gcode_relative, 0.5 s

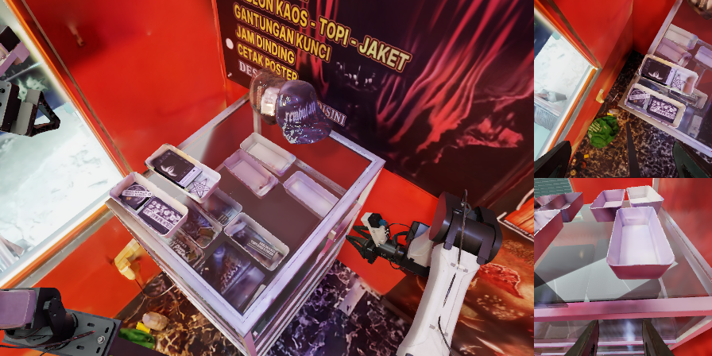R 416 -282 36, 45 82 -36, 86 -51 -7, 40. L 271 352 546, 48 -1 -88, -2 -100 1, 92. Camera -22 -103 928, 55 10 -83, 19 -98 0

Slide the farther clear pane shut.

T1 G91 G1 X-81.2 Y50.9 Z47.6 A4.8 B-2.6 C5.4 S0.0
T2 G91 G1 X0.0 Y0.0 Z0.0 A0.0 B0.0 C0.0 S92.0
